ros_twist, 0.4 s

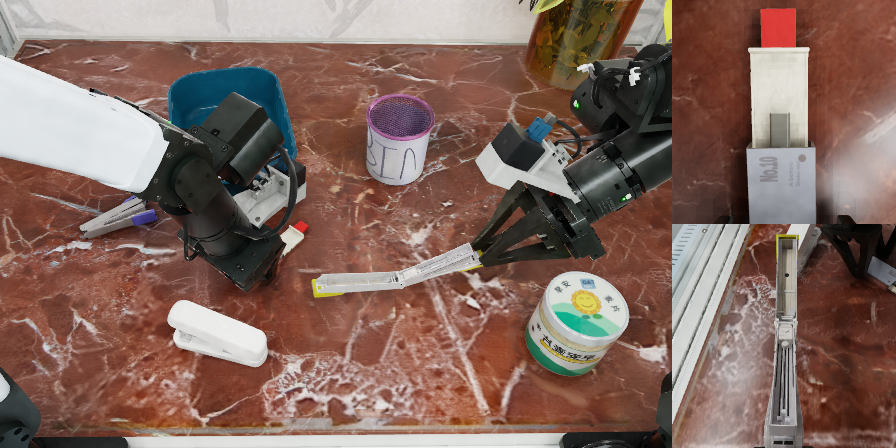R 179 -141 131, -20 78 -59, 98 17 -11, 17. L 241 106 18, 24 -21 -95, -65 -76 1, 47. Camera -164 24 571, 65 -2 -76, -1 -100 2

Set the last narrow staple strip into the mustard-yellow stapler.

right_twist: {linear: {x: -0.045, y: 0.082, z: -0.067}, angular: {x: 0.11, y: -0.07, z: 0.22}}
right_gripper: {position: 0.000}
left_twist: {linear: {x: 0.000, y: 0.000, z: 0.000}, angular: {x: 0.00, y: 0.00, z: 0.00}}
left_gripper: {position: 0.047}
